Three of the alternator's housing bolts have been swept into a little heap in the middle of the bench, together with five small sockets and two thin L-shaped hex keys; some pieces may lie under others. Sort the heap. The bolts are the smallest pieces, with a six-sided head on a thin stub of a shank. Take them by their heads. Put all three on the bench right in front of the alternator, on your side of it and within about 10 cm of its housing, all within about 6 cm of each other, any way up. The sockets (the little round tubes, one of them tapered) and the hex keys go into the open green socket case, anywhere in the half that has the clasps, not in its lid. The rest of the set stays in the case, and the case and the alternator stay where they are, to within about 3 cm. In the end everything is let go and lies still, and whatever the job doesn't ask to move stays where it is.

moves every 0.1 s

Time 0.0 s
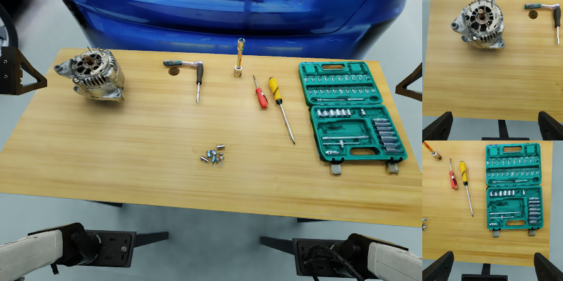C565 R588566303501589546600500496094 L411567311501589546600501496094

R487507500498495500495
R474515499497491500495
R464521499495487500494
R463520498496487499494
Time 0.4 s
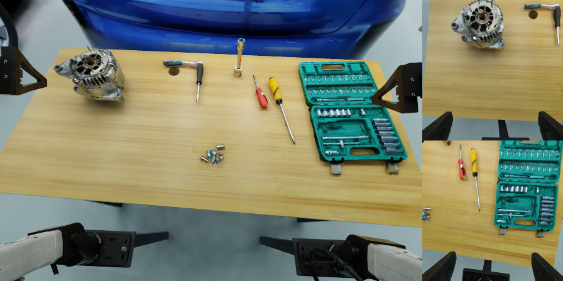C565 R579573303495592539600502508087 L411567311501589546600501496094

R464515499499487499494
R465514499499488499494
R465514499499488499494
R465514500500488498494
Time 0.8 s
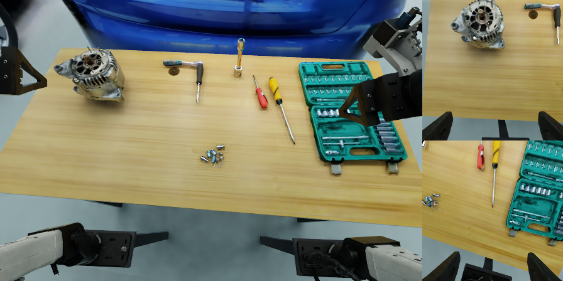C565 R566579302490594533597502525078 L411567311501589546600501496094

R465517501499487498494
R465518501498487498494
R465519502498488498494
R464522503496488498494
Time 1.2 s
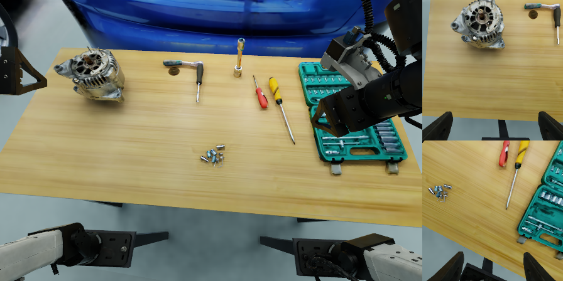C565 R554585301486595528591501541069 L411567311501589546600501496094

R463524503496487497494
R464524504496487497494
R464524503496487497494
R464524502496487497494
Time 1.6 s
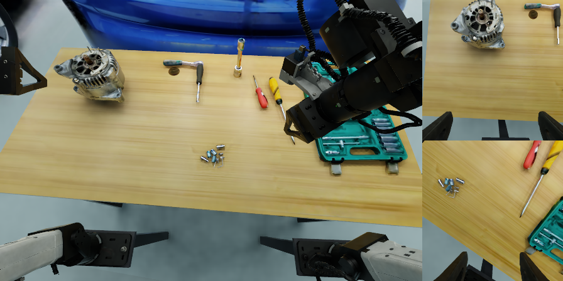C565 R542592301485597520583502555060 L411567311501589546600501496094

R463524502497486496494
R463524501497486496494
R463524501497485496494
R464523502497485496494
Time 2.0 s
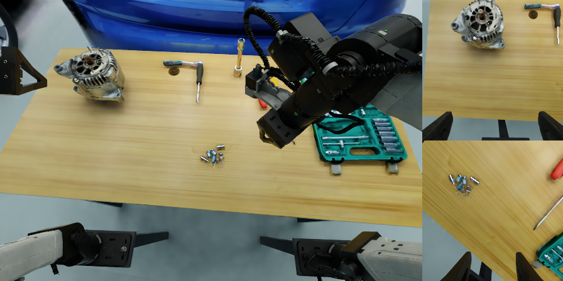C565 R530601300486598513574502567051 L411567311501589546600501496094

R463521503498484496494
R461518504499484496494
R459515505500484497494
R458514505500484497494
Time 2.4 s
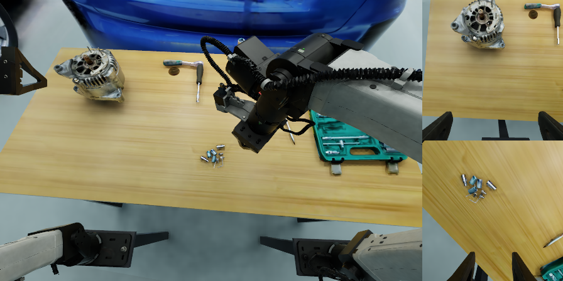C565 R518609300489599506563502578042 L411567311501589546600501496094

R460515504500484496494
R461516504499484496494
R462518503499484496494
R463520502499484495494
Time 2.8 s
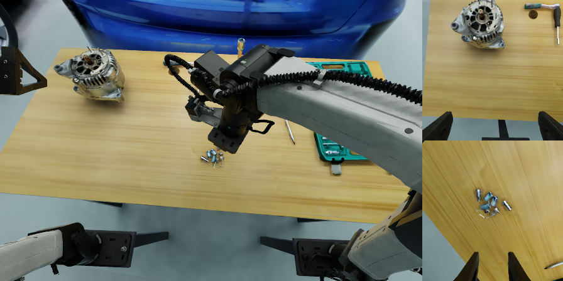C565 R505616300492600502550502587033 L411567311501589546600501496094

R465522501499484495494
R465524500499484494494
R478516500499488496494
R483517501500489496500
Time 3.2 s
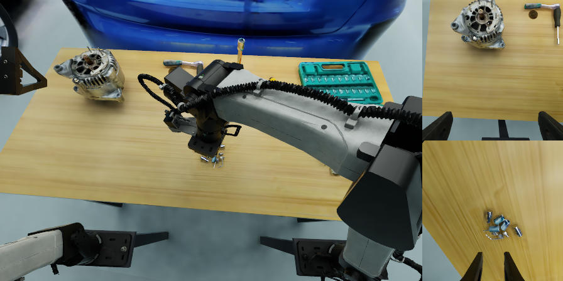C565 R495624300496600500538502593025 L411567311501589546600501496094

R487517501500489496500
R485519502500489496500
R488515500500491496500
R492513499500495497500
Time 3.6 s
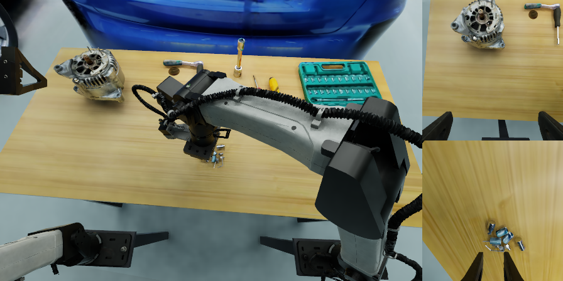C565 R492629300499600499530501595024 L411567311501589546600501496094

R495510500500498498500
R496511501
R497513500
R498515498
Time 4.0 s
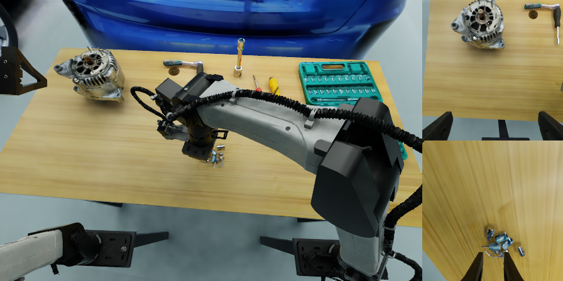C565 R490631301498600500530501595024 L411567311501589546600501496094

R499516496499500497500
R501518495498500496500
R503520494498500496500
R504517494498501495500
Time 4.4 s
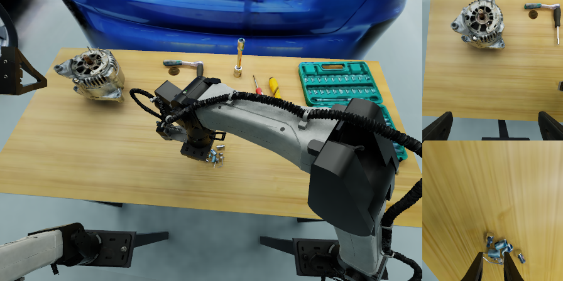C565 R489633301497600501530500596024 L411567311501589546600501496094

R505514494498501496500
R503511495498501496500
R504510494498500496500
R504509494498500496500
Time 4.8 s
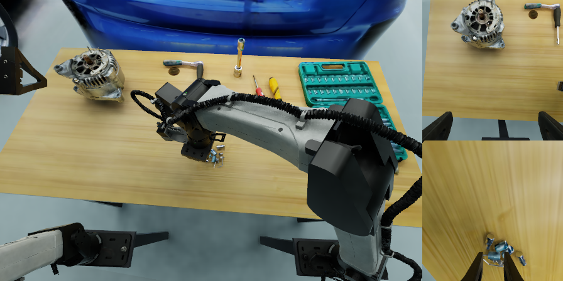C565 R489634301497600501530500595024 L411567311501589546600501496094

R504509494498500496500
R504509494498500496500
R505509494498500496500
R505509494498501496500
R505507495498501497500
R504505497498501497500
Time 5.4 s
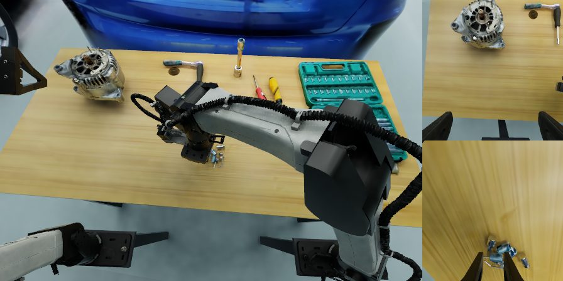C565 R489635301499600500530500595024 L411567311501589546600501496094

R504504498
R503503498
R503502498
R503500498
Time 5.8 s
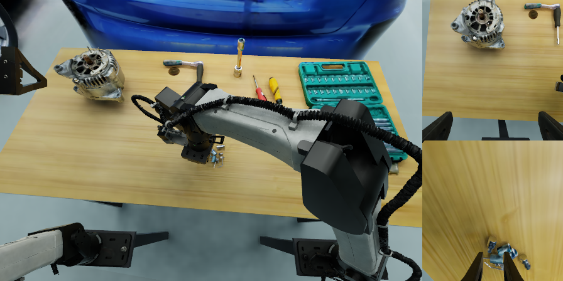C565 R489636300499600500530500595024 L411567311501589546600501496094

R503500498
R503500498
R503500498
R503500498
R503500498
R503500498
R502500498
R502499498
R502499499
R501497499
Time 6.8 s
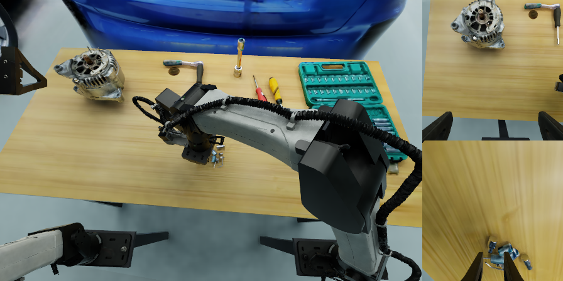C565 R490637300501600499530501595024 L411567311501589546600501496094

R500497500
R500497500
R499500499
R498503498
R498502499
R497504498
R496506499
R496505499
